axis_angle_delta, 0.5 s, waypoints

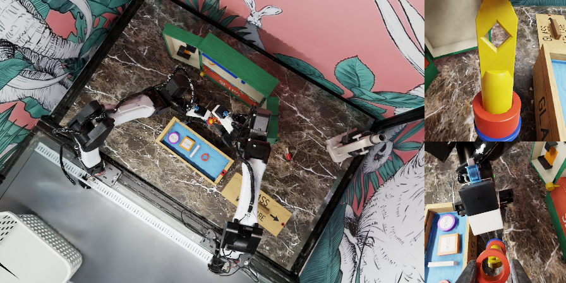R 377 -30 205, 5 80 -60, 99 -13 -9, 29. L 376 17 100, 9 -90 -43, -100 -10 0, 15. Camera 203 -116 1229, 10 7 -99, 53 -85 0

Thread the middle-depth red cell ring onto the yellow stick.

right position: 0.2 0.5 -1.4; rotation: 0.53 -0.52 0.67 0.2; gripper: 2.5
left position: 0.0 0.0 0.0; gripper: 0.0
